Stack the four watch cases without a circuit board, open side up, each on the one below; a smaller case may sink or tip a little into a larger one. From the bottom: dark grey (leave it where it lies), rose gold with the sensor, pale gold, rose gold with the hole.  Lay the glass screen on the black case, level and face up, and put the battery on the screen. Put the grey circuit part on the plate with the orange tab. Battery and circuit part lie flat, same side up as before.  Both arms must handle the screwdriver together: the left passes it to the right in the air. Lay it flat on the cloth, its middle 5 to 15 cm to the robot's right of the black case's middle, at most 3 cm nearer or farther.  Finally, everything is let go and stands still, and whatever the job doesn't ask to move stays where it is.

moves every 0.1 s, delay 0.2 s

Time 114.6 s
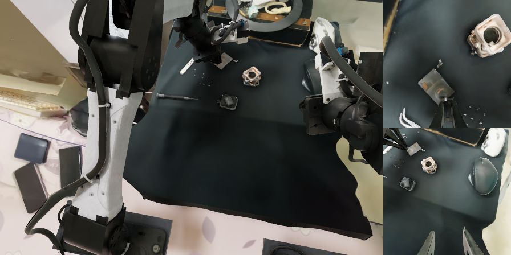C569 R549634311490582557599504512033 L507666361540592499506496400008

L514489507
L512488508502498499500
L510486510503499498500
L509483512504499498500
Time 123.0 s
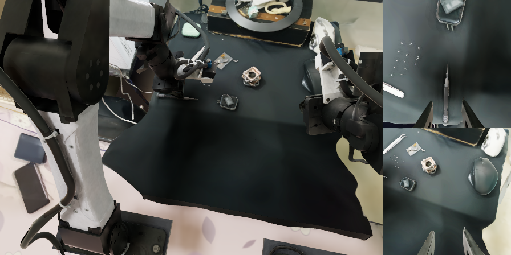C569 R549634311490582557599504512033 L480661335522597494489497401034

L493492504505502501500
L494492504504502501500
L494492504504502501500
L495490506504502500500
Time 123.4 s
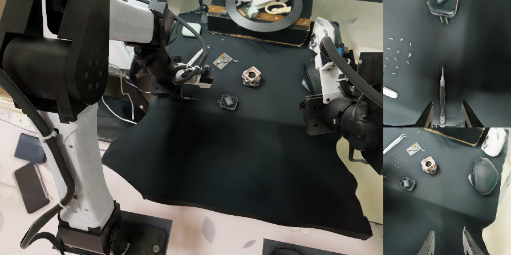C569 R549634311490582557599504512033 L479663334521598494487497401034

L496490506504501500500
L497489507504501500500
L498489507504501499500
L498488507504501499500
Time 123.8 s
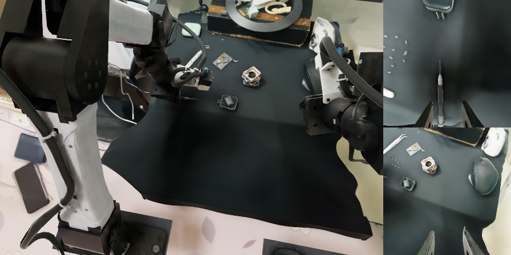C569 R549634311490582557599504512033 L478664333520598494486497401034

L498488507504501499500
L499489507504500499500
L500491506503500499500
L500495503
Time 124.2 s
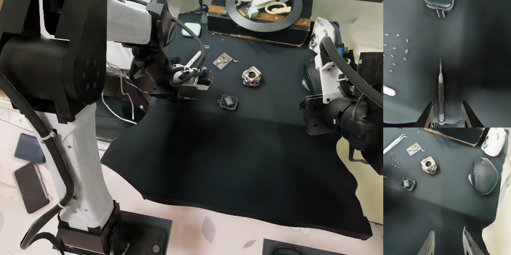C569 R549634311490582557599504512033 L477662335520598496486499401034

hold
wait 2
L502507501
L504514502500501500500
L503516501
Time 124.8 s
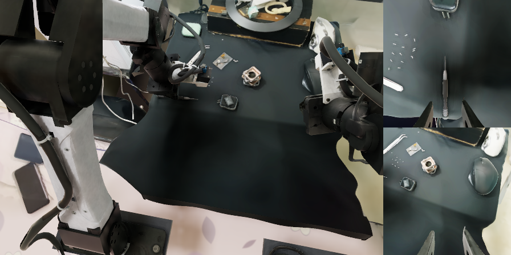C569 R549634311490582557599504512033 L477661336521598498486501401034

L503520496
L503524494497501501500
L502527492495501501500
L502527489494501502500
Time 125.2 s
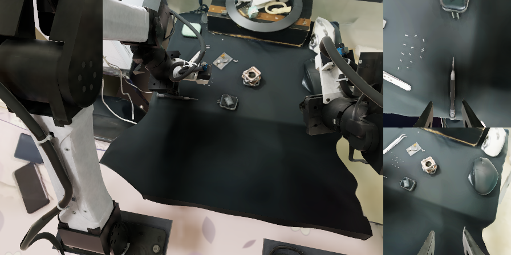C569 R549634311490582557599504512033 L478662339522598503486506401034

L502526490494501502500
L502524492496501501500
L501523493496500501500
L501523491495501501500
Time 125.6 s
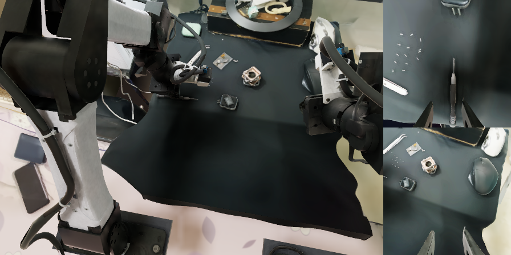C569 R549634311490582557599504512033 L478665339522598502486505401034

L501522489494501502500
L501520490495501502500
L502517491496501501500
L501517492496501501500
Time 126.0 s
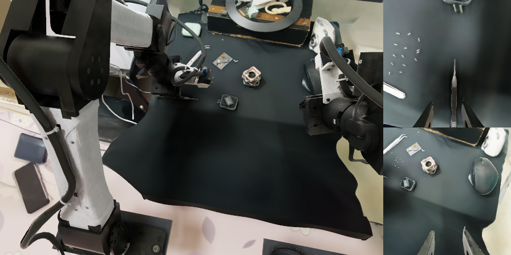C569 R549634311490582557599504512033 L478667338521598501486504401034

L501517491496501501500
L502517490495501501500
L501513492496500501500
L500508495
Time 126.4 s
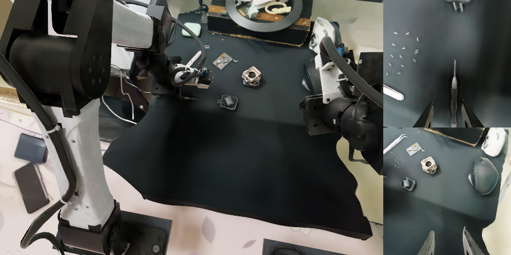C569 R549634310490582557599504512033 L478669338521598500486503401034

L501502498
hold
hold
hold
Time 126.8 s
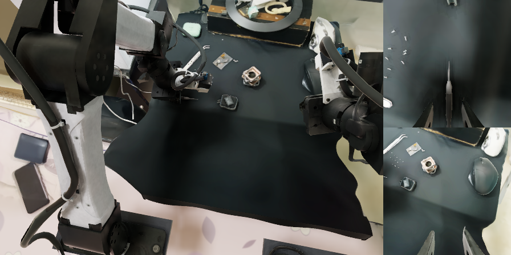C569 R549634310490582557599504512033 L478671337521598498485501401034

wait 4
L500503499499500501495
L499505497499500501495
L499504498499500500490
L499501500500500500490
L500500501500500500490
L500500500500500500490
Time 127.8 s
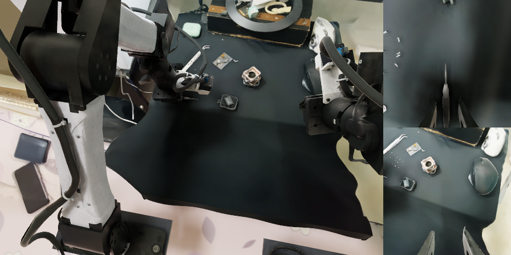C569 R549634310490582557599504512033 L478672336520598497485500401021

L500500500500500500491
L500500500500500500493
L499500500500500500495
L500500500500500500495
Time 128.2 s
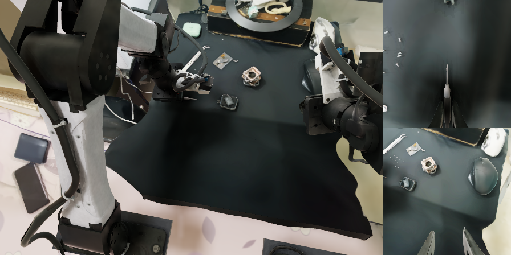C569 R549634310490582557599504512033 L478672336520598497485500401008

L500500500500500500495
L499500500500500500495
L501486506503500499505
L503473513507500498500
L503467516508500498500
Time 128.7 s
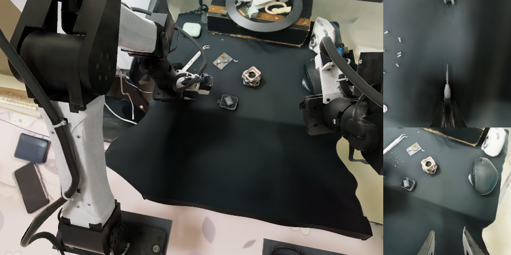C569 R549634310490582557599504512033 L478672336520598497485500401008

L503455516509500498500
L503448513509500498500
L507456512505493495500
L511467510501486493500
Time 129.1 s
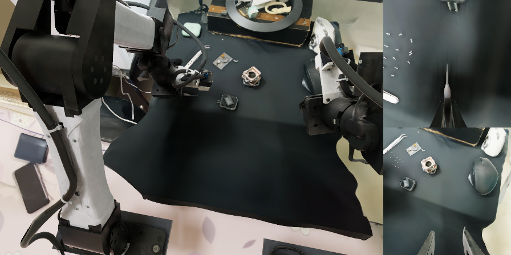C569 R549634310490582557599504512033 L478665338521598501485504401008

L515478507497480490500
L518478509496477489500
L521478511496475487500
L522478512495475487500
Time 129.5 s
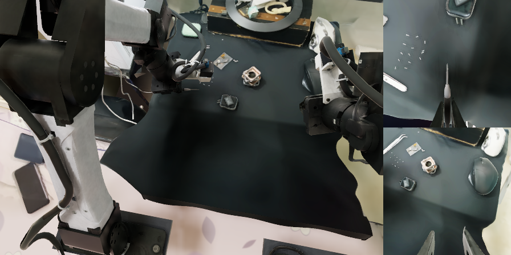C569 R549634310490582557599504512033 L480661337525597500501500400008

L523478512495474487500
L523478512495474486500
L523479511494474486500
L523479511494475486500
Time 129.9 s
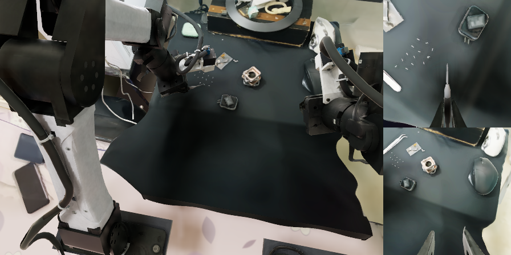C569 R549634310490582557599504512033 L484660336533594498526489404008

L523480509494475486500
L523481508494475486500
L521482504492475487500
L520481502491475487500
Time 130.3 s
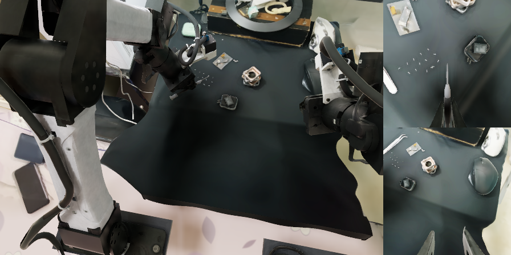C569 R549634310490582557599504512033 L490659339543590502550478416008

R494502503499500503505 L521479504492475487500
R489504506499500507505 L521478504493474486500
R478507511498500514500 L520476504493474486500
R469507517498500519500 L520474504492474486500
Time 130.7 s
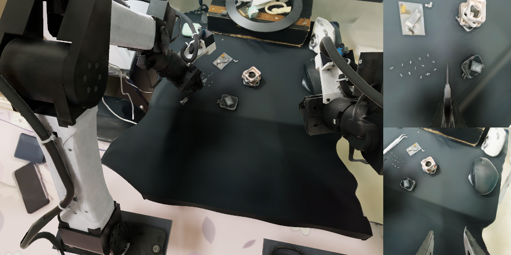C569 R549635311488582556599507511037 L495659338551586506567465434008

R461506521498499524500 L520474505492475486500
R458503525499499526500 L520474505492475486500
R457502524498499527500 L519475505492475487500
R455503522497499528500 L519475504492475487500
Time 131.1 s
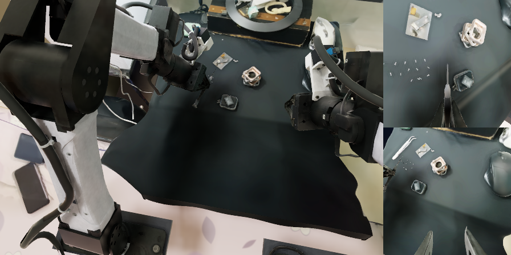C569 R541639315474580554597524511037 L499658339556582511576454454008

R456502522497499528500 L518475505492475487500
R459502519496499526500 L516475504492477487500
R466500514496499521500 L513476505494482489500
R470499513497499518500 L512477505495484491500
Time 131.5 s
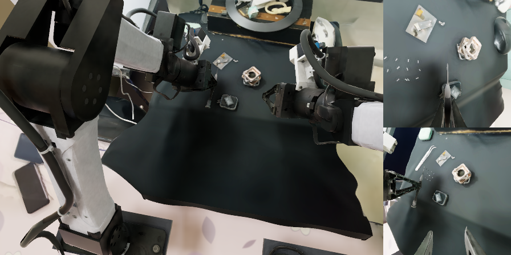C569 R530642321456572553588547509037 L503657339560578519580444477008

R474498513498499516500 L511477506497486492500
R477499511497499514500 L510477506499488492500
R480500509497499512500 L508478507500489494500
R482499509499498511500 L506479508500491495500
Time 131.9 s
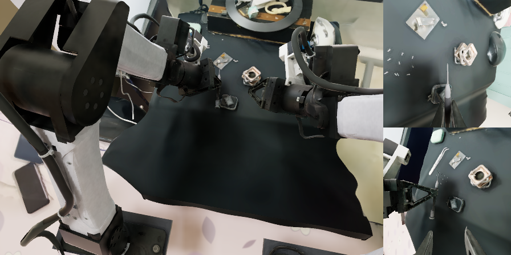C569 R523643324446567551580559507037 L506656338562575522578438494008

R485498507499498508500 L505479508502494496500
R486498506499498507500 L506478509502492495500
R485498508500498507500 L508478509502490495500
R485499509500498508500 L510478508501488494500
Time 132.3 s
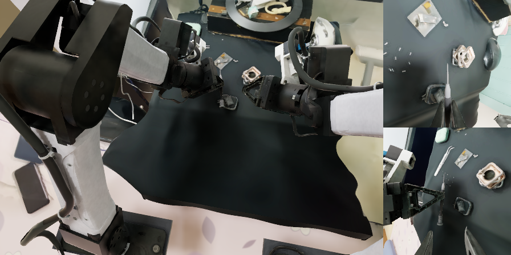C569 R520644325441563551576565506037 L507656338563574524576435502008

R486500507499498507500 L509479508500488494500
R488499505499498506500 L505480508501491495500
R490498505500498504500 L503480509503494497500
R491497505500498503500 L502479509504497498500
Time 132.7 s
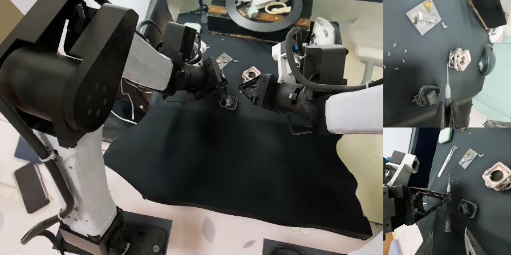C569 R518644326439561550572569505037 L509656338563573527573433512008

R492498505500498503500 L502479509505498498500
R493498505501498502500 L503479509506499498500
R493499504501498502500 L503479509506499498500
R494499503 L502483507505500499500
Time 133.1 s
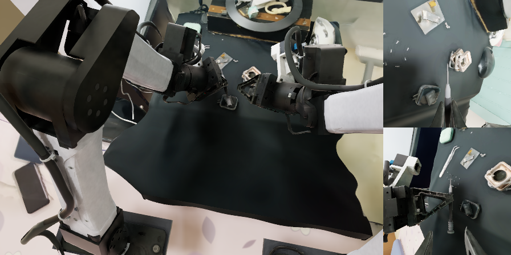C569 R518644327438560550571570505037 L509655338562573529572432515008

R496499502 L501490504
R498499501 L500497502
hold
hold
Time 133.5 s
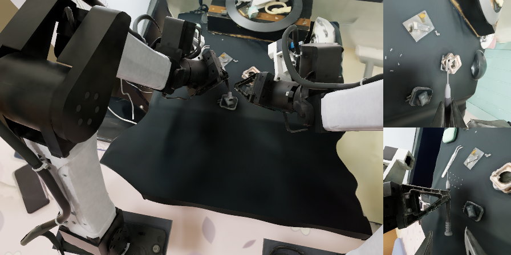C569 R516644327436559550570571506037 L509650340563571532571431512008

hold
R495505500
R491510500500499501500
R489513498
R492514496
R494510497
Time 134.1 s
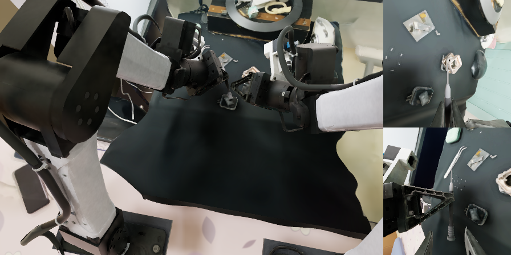C569 R513646328435557549569571509038 L509651340563571532571431512008

R496510496
R498510496497501499500
R499510496497502498500
R499510497498502498500 L501499501
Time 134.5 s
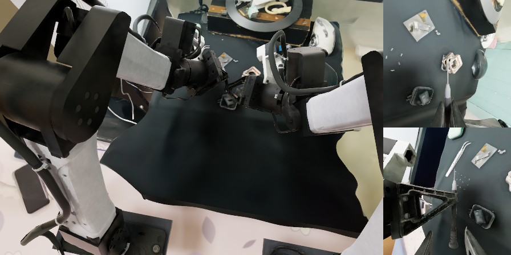C569 R510647328433556549568572510037 L509651340563571532571431512008

R498510497 L501499501
R500510497
R502509496498502498500
R504507497498502498500
